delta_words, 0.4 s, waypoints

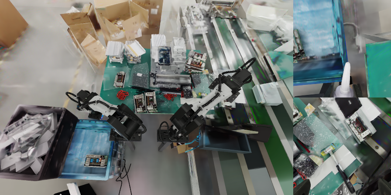R 453 665 391, 38 83 40, 72 0 -69, 94. L -295 834 296, -18 98 1, 17 2 99, 25. Camera 905, 2 89 46, 100 -2 0

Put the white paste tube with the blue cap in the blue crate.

R right 0 open 1 L left 80 down 78 near 71 tipaway 2 ccw 7 tipleft 6 close 2
